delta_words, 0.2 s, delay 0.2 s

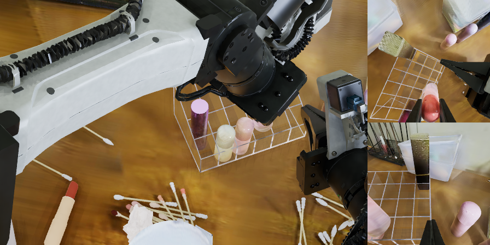R 153 719 445, -34 26 90, 93 -1 36, 1. L 92 644 431, 32 89 31, 70 0 -71, 22. Camera 765, 0 86 52, 100 0 0

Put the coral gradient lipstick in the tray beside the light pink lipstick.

R down 2 near 1 tipnear 1 close 1 L down 11 away 3 tipnear 1 tipleft 1 close 11
